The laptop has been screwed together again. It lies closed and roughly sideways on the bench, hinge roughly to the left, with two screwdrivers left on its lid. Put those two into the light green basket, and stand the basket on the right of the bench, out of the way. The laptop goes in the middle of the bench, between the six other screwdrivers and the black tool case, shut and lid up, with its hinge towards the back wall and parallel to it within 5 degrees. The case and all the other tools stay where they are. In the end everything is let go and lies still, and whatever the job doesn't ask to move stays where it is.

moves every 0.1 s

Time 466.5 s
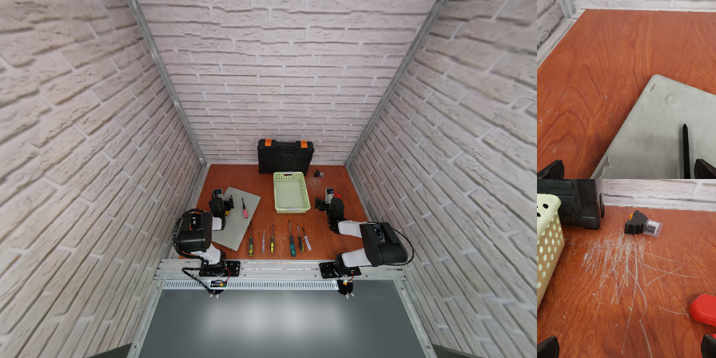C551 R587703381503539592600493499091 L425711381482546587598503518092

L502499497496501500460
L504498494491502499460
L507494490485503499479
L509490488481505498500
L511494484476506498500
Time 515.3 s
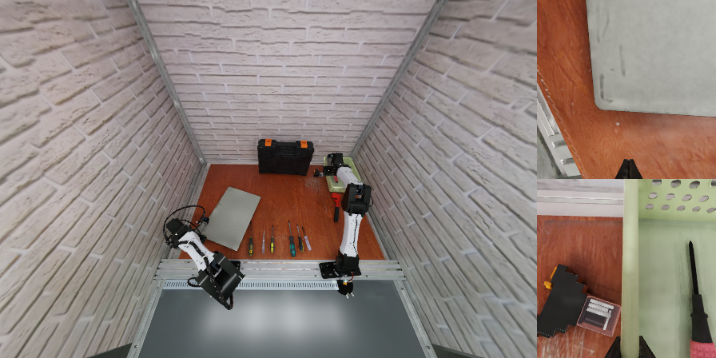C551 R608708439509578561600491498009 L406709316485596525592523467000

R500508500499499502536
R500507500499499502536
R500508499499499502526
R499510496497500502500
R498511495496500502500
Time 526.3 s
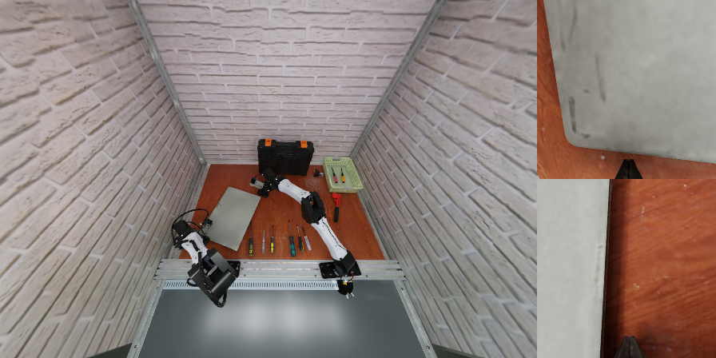C551 R480721398440579514530505595000 L407721317485596524591522466000

R497506489497498499500 L500500510502499501500
R497505488496498499500 L500499513503500501500
R498506486496498499500 L500499518505500501500
R498506486495497499500 L500499521506501501500
R500506485494498499500 L499500529508503500500
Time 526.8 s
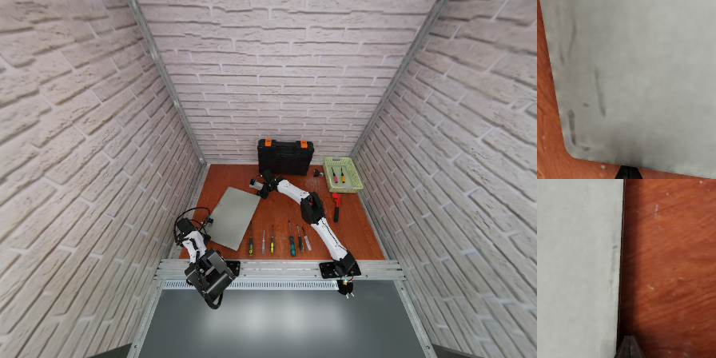C551 R479721396441580513529506595000 L407721319484596523591523466000

R502507483493498498500 L500501537511505499500
R506506483491500497500 L499500543512507498500
R510506483489501497500 L499497546512509498500
R512505483488502496500 L502497547511511497500
R500500500500500500500 L500500500500500500500
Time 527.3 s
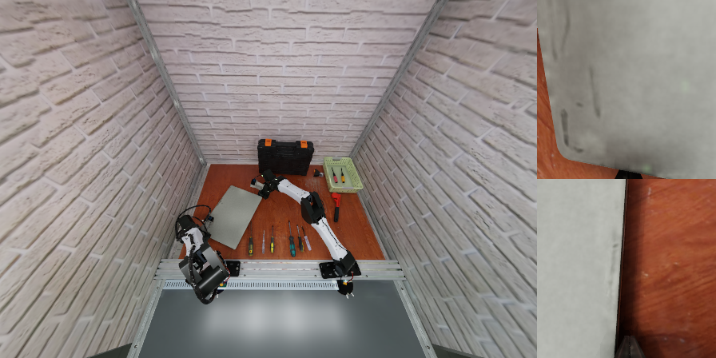C551 R481722396443581512532508594000 L406722323484596523590524464000

R500500500500500500500 L500500500500500500500
R497500499 L505497491
R497500499 L506497487
R497500499 L505498491
R497500499 L505502493
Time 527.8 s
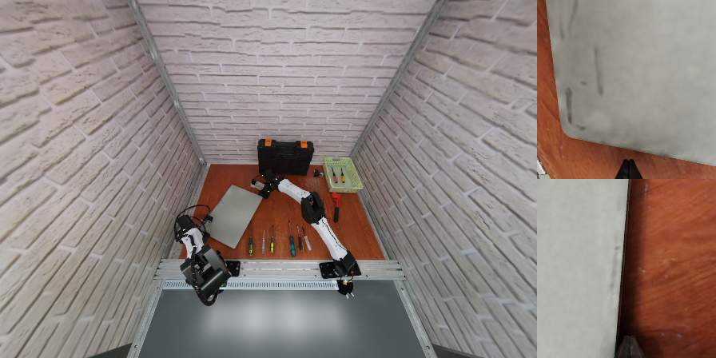C551 R482722396444582512533509594000 L405721323482595524590526465000

R497500499 L506504496499501497500
R497500499 L505503498
R497500499 L505503498
R497500499 L505503499
R498500499 L504502499
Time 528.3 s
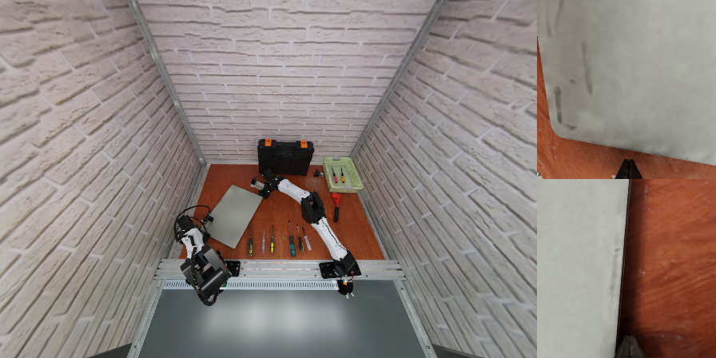C551 R482722396444582513533508594000 L406721322484596523590524464000

R498500498 L502501499
R499500498
hold
R500501498
R500501498
R501501499498501501500 L498499503500501500500
R503500499496502502500 L496499505501503500500
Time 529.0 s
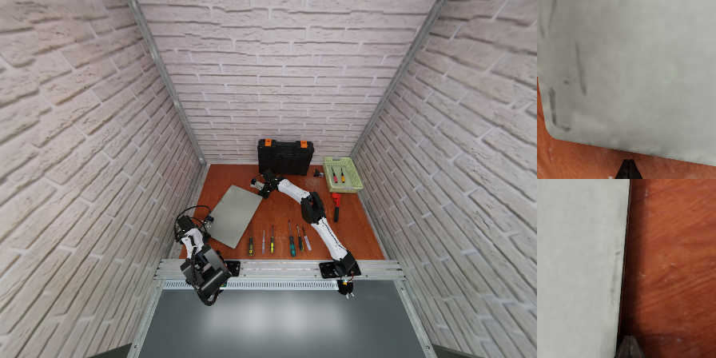C551 R481722396443581513533508594000 L407722321486596523590522463000

R503500499496502502500 L495498508501504500500
R503501499497502501500 L492495511503505501500
R503501499497501501500 L492493513504504502500
R504501499497501501500 L493493513503502502500
R503501496496501501500 L495492517504502502500
